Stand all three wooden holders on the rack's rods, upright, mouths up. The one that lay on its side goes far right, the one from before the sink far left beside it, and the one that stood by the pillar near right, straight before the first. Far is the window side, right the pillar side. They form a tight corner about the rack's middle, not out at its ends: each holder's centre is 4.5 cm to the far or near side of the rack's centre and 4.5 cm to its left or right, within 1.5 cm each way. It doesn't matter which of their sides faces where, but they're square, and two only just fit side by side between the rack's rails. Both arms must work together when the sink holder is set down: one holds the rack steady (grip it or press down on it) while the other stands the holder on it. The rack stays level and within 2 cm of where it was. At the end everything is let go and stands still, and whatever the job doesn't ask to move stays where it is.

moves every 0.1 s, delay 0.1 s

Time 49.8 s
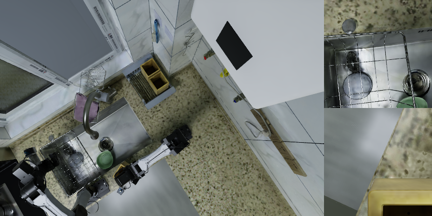C583 R454849190478590463419505558007 L359804222484587547592496539095

R472454572500531503494 L583468510514530494495
R473450577501533506494 L585469505513531493495
R480450580501534507494 L585471497511532491494
R487452581502534506494 L583473492510533490500
R494454582502535506494 L581475488508534489500
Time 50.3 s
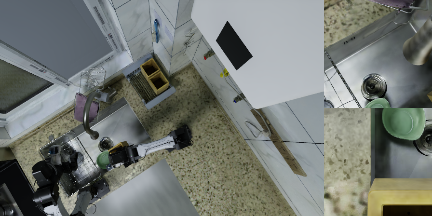C583 R446838222467592477453505588007 L392793227514578561599487493088

R498454583503536506494 L580477486507534489500
R502455583503537507494 L578482488505535490495
R505454583503537507494 L577486492503535490495
R506456584504538508494 L575496503500533491494
R507457585505538508494 L575504514498531493500
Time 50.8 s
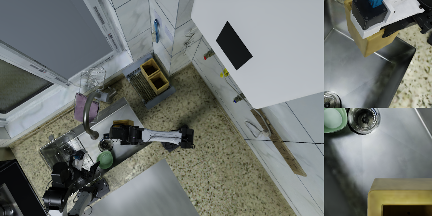C583 R447827256460592498502503600007 L424788223550572547582478447082

R507461586506538508494 L574516524497527496500
R505465587506538508494 L572522530497524497500
R503475589506537506494 L567529535499519498495
R502482590505535505494 L563533539500516499495
R503488591505533505494 L559538541501513500500
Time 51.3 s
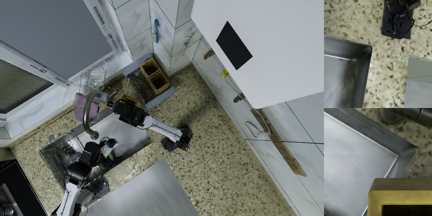C583 R451821290463591520551502586007 L452802234561576521562471427076

R503491592506532505494 L556542542502511500500
R504493585507528505494 L553544545504509500500
R503493579508524505494 L550543548506508500500
R502490561509518506494 L547542553509506499494
R500486548510513506494 L544542558511504498494
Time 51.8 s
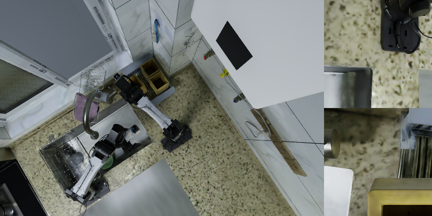C583 R456828319475592528578502562007 L471825249560580511555470422073

R497480531510507505494 L540540563515502497495
R495479522509504504494 L538536569517501496500
R494479517509503504494 L533528577521500494500
R494479515509502504494 L530522583524499492500
R495479514509502504494 L523514584526497491495
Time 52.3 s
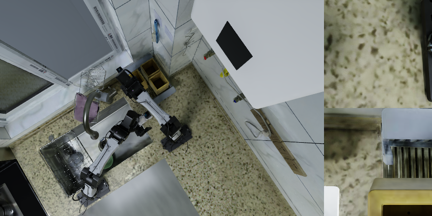C583 R456828323475592531581503558007 L485843273562576521553480418069

R495479514509502504494 L515508586527495491495
R495482513508501504494 L510504577525495491500
R497487509506501503494 L509503567522495492500
R498492505503500502494 L510506546516497495500
R500495501 L512509532511499497500
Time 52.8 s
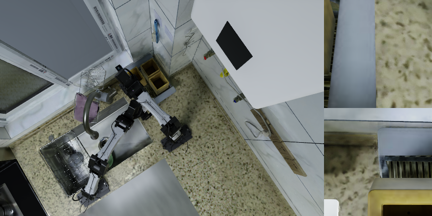C583 R455824327473589537582501557007 L489850298566563541556495418064

R500496500 L510512521508500498500
L508514515506500498500
L505514510504500499500
L504515507503500499500
L502516505
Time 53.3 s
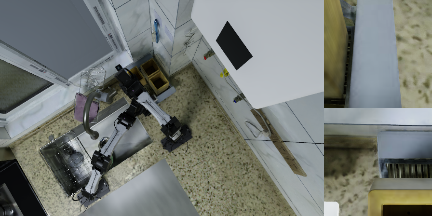C583 R455824327473589538582501557007 L492853302567559545557498418064

L501517504
L501516504
L501514503
L501514503
L501513503
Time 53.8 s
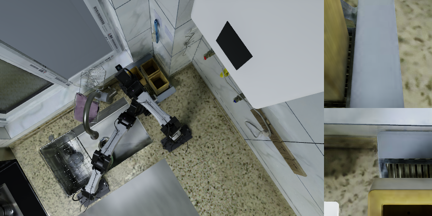C583 R455824327473589538582501557007 L492854302567559545557499418064

L501513503
L501512502
L500507501
hold
hold
